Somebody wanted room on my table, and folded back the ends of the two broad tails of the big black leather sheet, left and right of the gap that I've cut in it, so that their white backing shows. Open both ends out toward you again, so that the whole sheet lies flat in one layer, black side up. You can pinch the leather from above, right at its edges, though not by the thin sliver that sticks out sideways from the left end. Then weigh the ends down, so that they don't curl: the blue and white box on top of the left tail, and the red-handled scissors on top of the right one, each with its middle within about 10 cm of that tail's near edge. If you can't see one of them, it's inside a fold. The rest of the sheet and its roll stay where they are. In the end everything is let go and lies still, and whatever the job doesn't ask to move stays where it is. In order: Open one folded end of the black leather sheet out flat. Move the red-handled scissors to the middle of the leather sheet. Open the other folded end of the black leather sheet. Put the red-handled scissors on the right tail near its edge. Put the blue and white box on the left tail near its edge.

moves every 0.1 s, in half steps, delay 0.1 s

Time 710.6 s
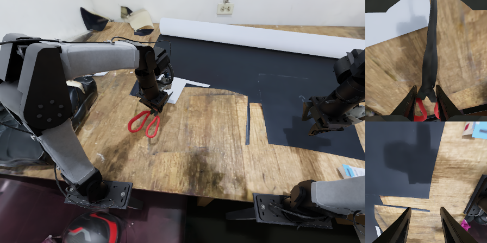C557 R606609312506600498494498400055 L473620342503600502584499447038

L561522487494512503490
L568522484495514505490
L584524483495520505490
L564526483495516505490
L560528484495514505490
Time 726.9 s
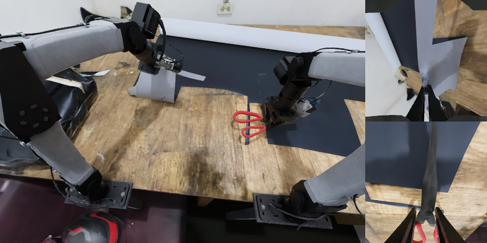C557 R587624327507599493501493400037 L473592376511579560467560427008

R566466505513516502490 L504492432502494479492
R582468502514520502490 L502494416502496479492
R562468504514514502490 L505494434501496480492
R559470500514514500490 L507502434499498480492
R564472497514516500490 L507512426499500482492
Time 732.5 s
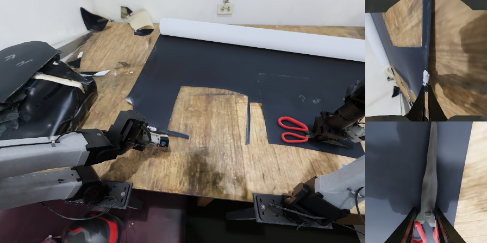C557 R632636317505600496463498407037 L462628324519571568477570432008

R500498500500500500522 L499494504504498501529
R500498500500500500518 L499492508506498499519
L498488513508496499500
R499504496 L498490511506496499500
R499504496 L498490511506496499500
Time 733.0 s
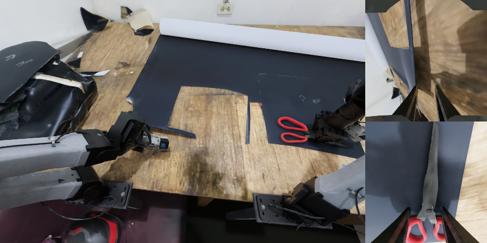C557 R632635317505600497463499407057 L463629323519573566475569432035

R499488496497498496500 L496488501498496500500
R499474496497496492500 L495486493490496502500
R507452491496494487500 L493478483482496503500
R516440485497492480500 L501464482478494500500
R525434467493488473500 L503446481479488496500
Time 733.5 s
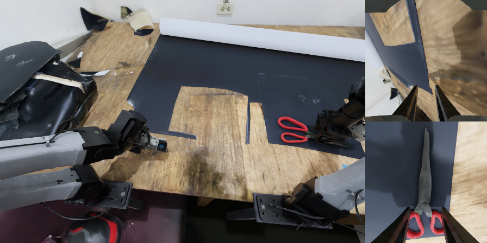C557 R631630315506600495463498407057 L460629320513578561471562427035

R530434450491486469500 L504436485480482491500
R539446422488486468510 L490422500488472488500
R545462399486484468510 L480416512494466487500
R549488372481486471512 L456412526500460486500
R548502366477482474508 L437412535504454485500
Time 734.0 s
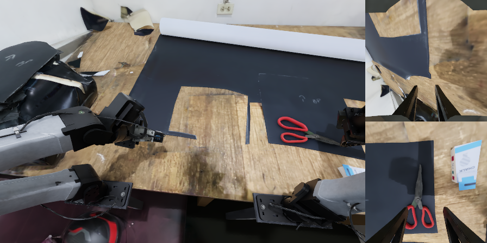C557 R638616301527596497469505405070 L455615319504585552483552416035

R544512377477482475507 L419414538506454487500
R535516388478480479500 L413416537506456489500
R525522408479482485500 L406418532507458491500
R517524422480484489500 L405418529507462491500
R508524450483488497500 L405418527505464493500
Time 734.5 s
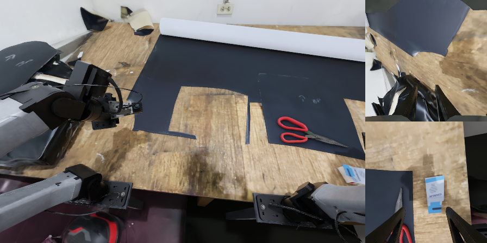C557 R646615282542590494476505403077 L434599327489582556517557419035

R499520470486490500500 L409420528505466493500
R497520482488494502500 L420430528503472493500
R497518484490498502500 L427440525501474494500
R497518484492500501500 L444452518499480494500
R498518486492500501500 L456458516501484494500
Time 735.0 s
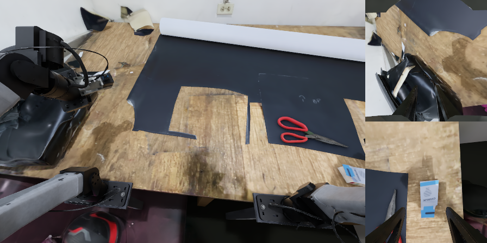C557 R646616280543590493480501402077 L416585332478580555537559429035

R496516489492500501500 L477474508499492494500
R499510492 L492486503
R499508496 L502494500
R500506498 L502496498
R498506500 L500494498
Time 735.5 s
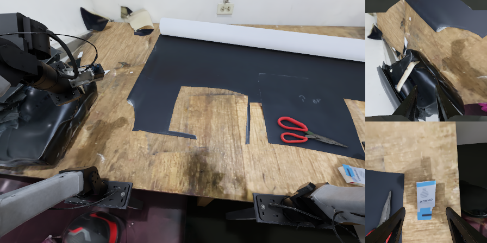C557 R646617278543590490480499402077 L413583334477580555540559430035

R498504500 L500494498
R498504500 L500494500
hold
hold
hold
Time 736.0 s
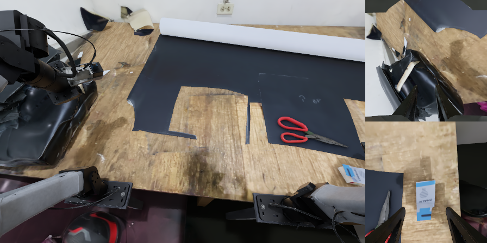C557 R646618278543590489480498402077 L413582333478581554541558430035

hold
hold
R502514502
R504528499502498500500
R506546497
R505550493501496504500
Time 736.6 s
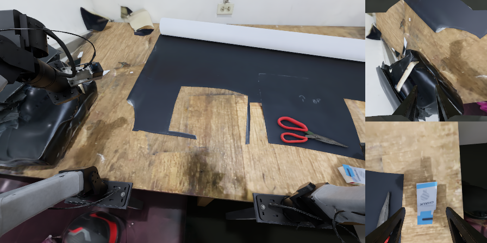C557 R647622278545589490480499402077 L413582333478581554541558430035

R503544495499496504500
R502538498501496504500
R502532500
R500528500
R500524500
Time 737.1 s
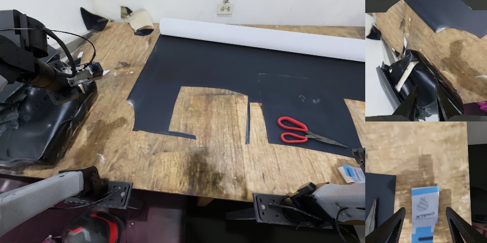C557 R649629277544589490481498402077 L413582333478581554541558430035

R500518502
R500518502
R500518502
R500518502
R498516502
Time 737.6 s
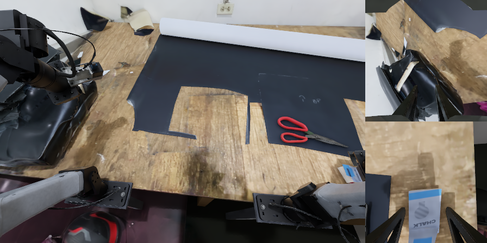C557 R649633277544589489482497402077 L413582333478581554541558430035

R498510502
R498504502
hold
R499502504
R499502504
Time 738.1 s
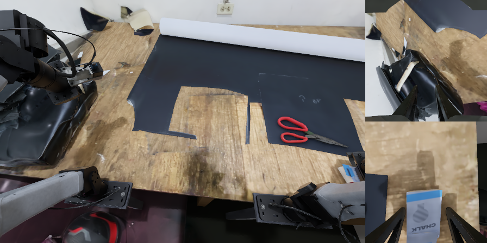C557 R649634277544589489482497402077 L413582333478581554541558430035

hold
R500500502502498502495
R500500502500498502495
R500500502500498500492
R500498502500500500492
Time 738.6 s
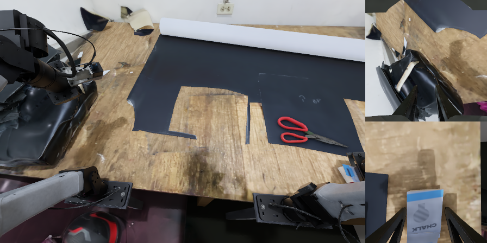C557 R649635277543590491483498402070 L413582333478581554541558430035

R502498502500500500492
R502498502500500500492
R502498502500500500492
R502496502500500500492
R502496502500500500492
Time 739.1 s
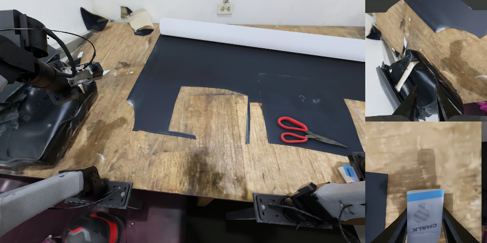C557 R649635277542590491483498402056 L413582333478581554541558430035

R502496502500500498492
R502496502500500498492
R502498500500500500492
R502498500500500500492
R502498500500500500492
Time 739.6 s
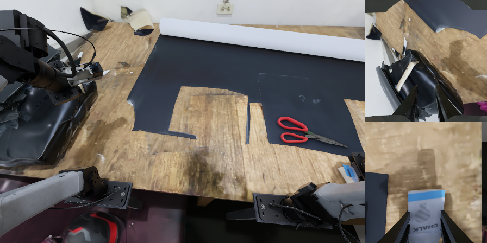C557 R649635277543590491483498402048 L413582333478581554541558430035

R502498500500500500495
R502498500500500500495
R502498502500500498506
hold
hold
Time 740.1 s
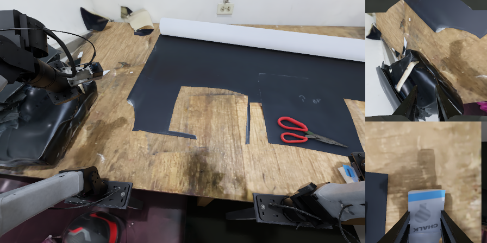C557 R649635277542590491483498402048 L413582333478581554541558430035

hold
R500482502 L496498499500496500500
R501466504 L489496496500492500500
R496446521502494498500 L481492493500486500500
R493430540505488493500 L472490493502480500500
R484430562506482489500 L468488491502474500500
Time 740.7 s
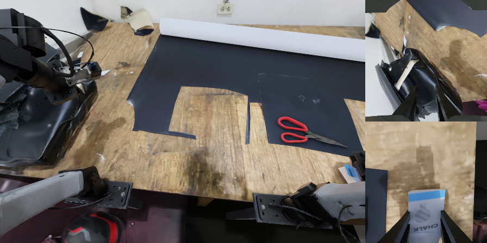C557 R647630279539592490486496401048 L411581333476582553544558431035

R476440571507480491500 L468490489502474500500
R473452566505482493500 L472490491502474500500
R469462564503482493500 L472490493502476500500
R463466565505480491500 L472490493502476500500
R455468569505478491500 L472492493502476500500
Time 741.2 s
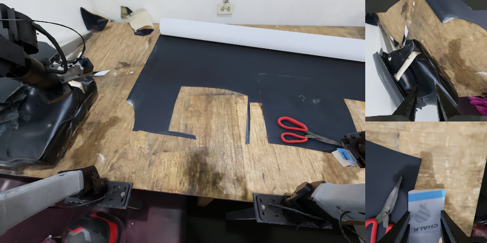C557 R640623291540591498502497400048 L406580331469582549552557437035

R470472550505488491500 L481494493502480500500
R468474548505488493500 L481494493502482500500
R458476550505486493500 L479492494502482500500
R445476560505480493500 L476492492502480500500
R461478545505486493500 L483494495504484499500
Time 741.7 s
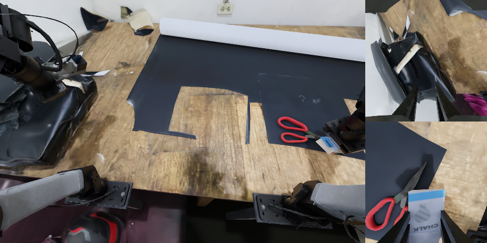C557 R631620303541591505519497402048 L402578330464582545558557442035

R459478542505488493500 L485496496502486500500
R450480541505486493500 L487494496502486500500
R438480549505480495500 L487494496502486500500
R456482538505486495500 L489496496502488500500
R453484533505486495500 L491498497502492500500
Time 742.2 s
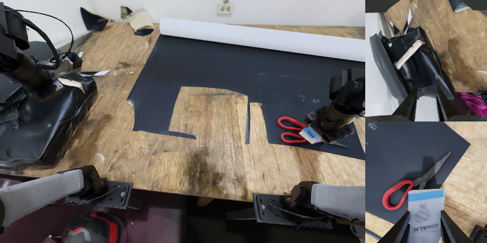C557 R619618312540591512534498406048 L400577329461582543562558446035

R442486530503484495500 L495498497502494500500
R427486535503480495500 L496498499
R450486527503488495500
R447488523503488495500
R438490519501486496500
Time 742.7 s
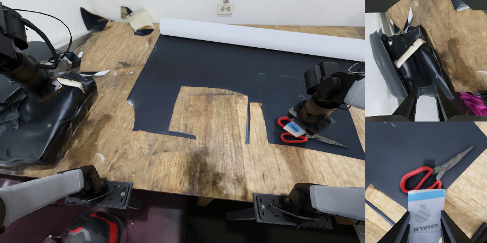C557 R605616319538591519548498413048 L399577329461581543563558448035

R423492522502480498500
R444492518504488497500
R444492514504488497500
R435492511503484495500
R421492514504480497500
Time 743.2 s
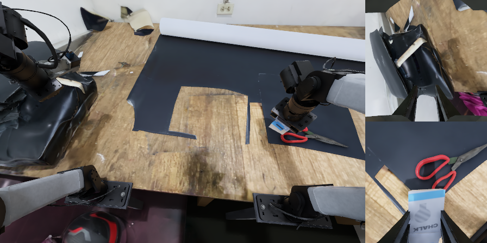C557 R592616322535591524560498420048 L399577329460581543563558449035

R443492512504486497500
R444492506504488497500
R435492501503484495500
R419492500504480497500
R443494500504486497500
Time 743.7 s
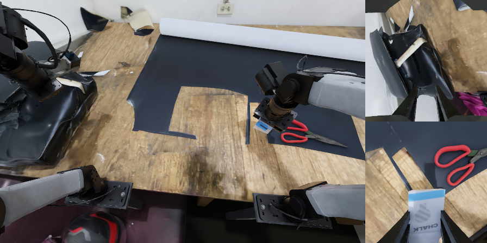C557 R577615323530591529573498431048 L399577329460581543563558449035

R444494495504486497500
R435494491504484497500
R419492490504478497500
R442494494504486497500
R442494496504486497500
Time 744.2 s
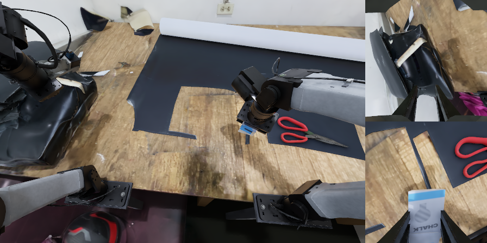C557 R560614321524591534584498445048 L399577329460581543563558449035

R434494495504482497500
R420494494504476497500
R444496495504484497500
R443498502504482497500
R434498505504478497500
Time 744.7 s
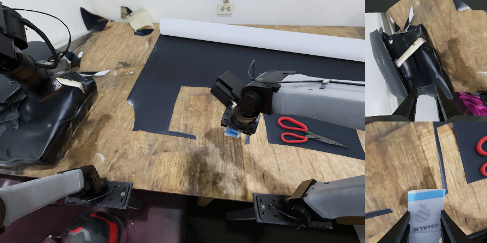C557 R548614319519591537591498458048 L399577329460581543563558449035

R418498508504472497500
R413498513504468499500
R412498519506466499500
R412498521504464499500
R412502521502464500500
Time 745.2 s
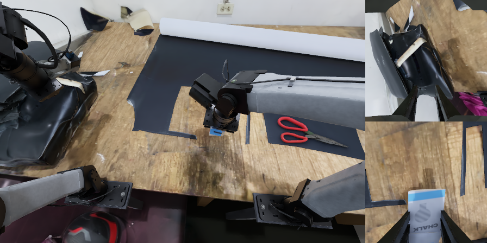C557 R531614322512590542597498476048 L399577329460581543563558449035

R411502524502462500500
R409504524500460500500
R409506524500460500500
R407506524500460500500
R406508522500460500500
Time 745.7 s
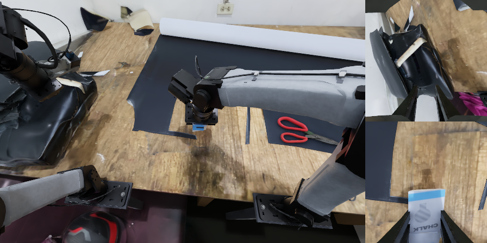C557 R515615328503590544600498496048 L399577329460581543563558449035

R406508520500458500500
R406510520498458500500
R406510520498458500500
R406512518498458500500
R407514514498458500500
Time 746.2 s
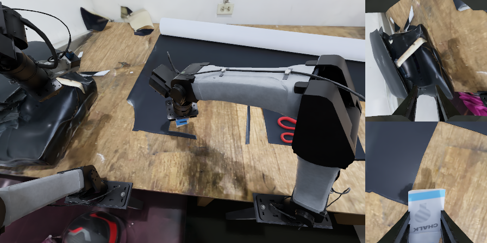C557 R496617337492590544598499522048 L399577329460581543563558449035

R407516512498456498500
R409520512498456498500
R409522514498456498500
R413524511498460498500
R416530508498462498500
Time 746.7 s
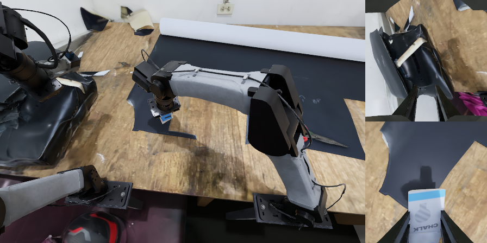C557 R480619342483590541591498542048 L399577329460581543563558449035

R426536505498464500500
R439534498498470500500
R456538493496476499500
R466536490496482501500
R472536489496486501500
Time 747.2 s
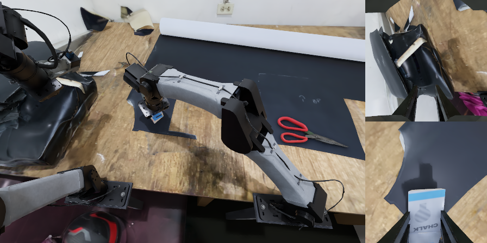C557 R469625346477590537582497557048 L399577329460581543563558449035

R476528488498490500500
R478526490498492502500
R480524487499494504500
R483526487498494502500
R491536481496494499500
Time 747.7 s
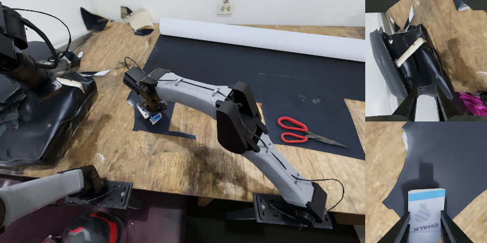C557 R467628347474589538581498559048 L399577329460581543563558449035

R494534479493494497500
R496536478493496497500
R496540478493496497500
R496538478493496497500
R496534478493496497500
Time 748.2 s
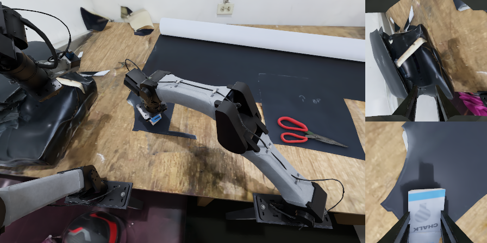C557 R466630347474589537580498560048 L399577329460581543563558449035

R497528480495496497500
R497528480495496497500
R497528480495496497500
R497526480495496497500
R497522482495496497500
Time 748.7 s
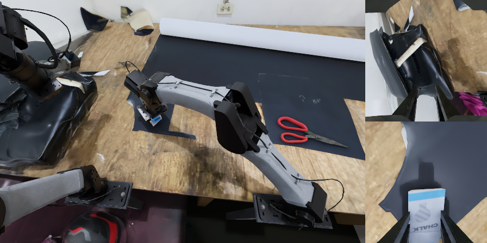C557 R466632346475589537580498560048 L399577329460581543563558449035

R496516489
R499512494
R502508498
hold
hold
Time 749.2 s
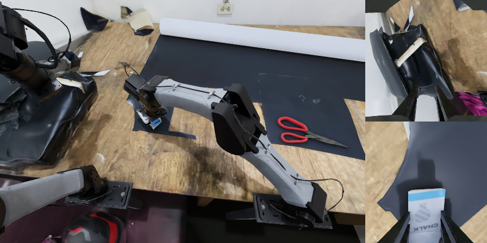C557 R466634344475590535579498561048 L399577329460581543563558449035

hold
hold
R500498502500500500522
R500498502500500500522
R500498502500500500512
hold
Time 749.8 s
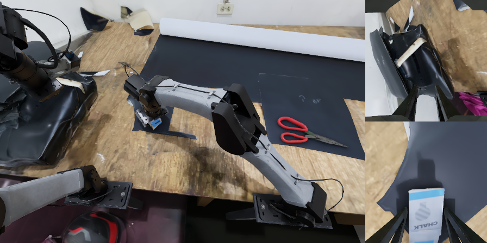C557 R466634345475590535579498561069 L399577329460581543563558449035

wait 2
R500482502
R502462500
R507434495
R513410492503500506500
R531386478505500507500
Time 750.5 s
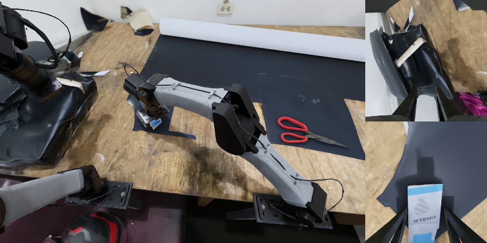C557 R469633343479592532579497561069 L399577329460581543563558449035

R543356468508500511500
R550346463508500513500
R554358460508500513500
R550394461506500509500
R545422466503500506500
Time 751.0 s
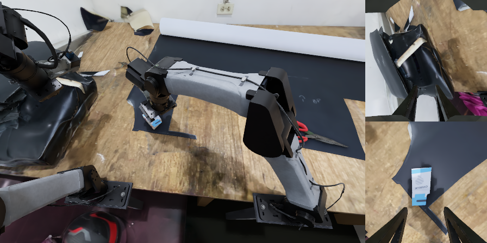C557 R477614337476591534579498561069 L399577329460581543563558449035

R526446477
R516458485
R508464490
R508464490
R508464490
R508464490
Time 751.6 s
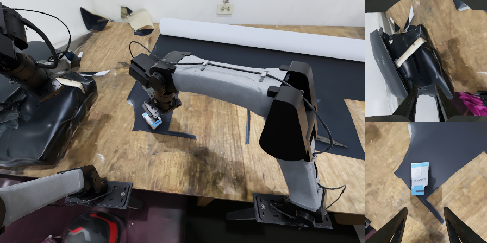C557 R481611334477591533579498561069 L399577329460581543563558449035

R505464495505502505500
R501474496
R500492498
R502504500
R502508502
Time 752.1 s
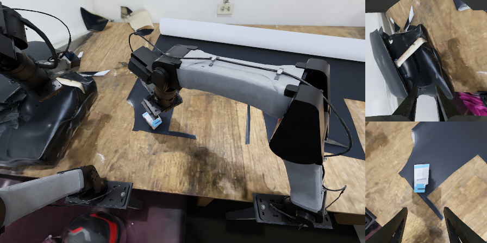C557 R481605333474590535579499562069 L399577329460581543563558449035

R502506502
R502506502
R502506502
R500504502
hold
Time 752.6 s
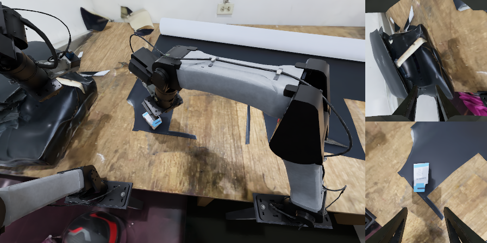C557 R482606333474590535579499561069 L399577329460581543563558449035

hold
hold
hold
hold
hold
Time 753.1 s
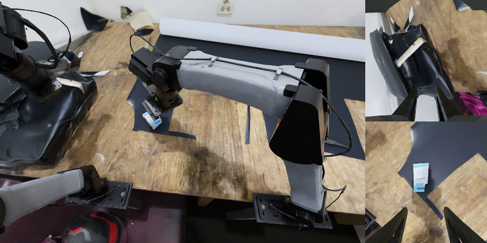C557 R482606333474590535579499561069 L399577329460581543563558449035

hold
hold
hold
hold
hold
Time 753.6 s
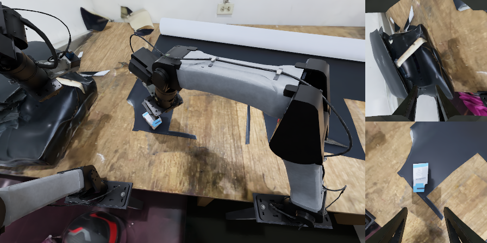C557 R482606333475590535579498561069 L399577329460581543563558449035

hold
hold
hold
